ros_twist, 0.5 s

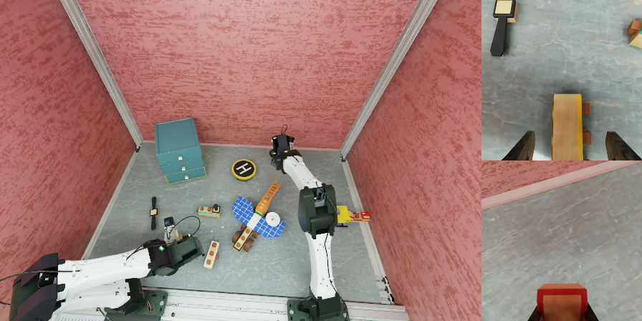R 583 -224 93, 58 -21 -78, -33 -94 1, 30. L 187 201 71, 60 20 -77, 31 -95 0, 61. Camera -78 -48 896, 63 3 -77, 6 -100 1

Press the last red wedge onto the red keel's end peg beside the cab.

right_twist: {linear: {x: -0.091, y: -0.041, z: 0.007}, angular: {x: 0.00, y: 0.01, z: -0.40}}
right_gripper: {position: 0.000}
left_twist: {linear: {x: 0.000, y: 0.000, z: 0.000}, angular: {x: 0.00, y: 0.00, z: 0.00}}
left_gripper: {position: 0.061}
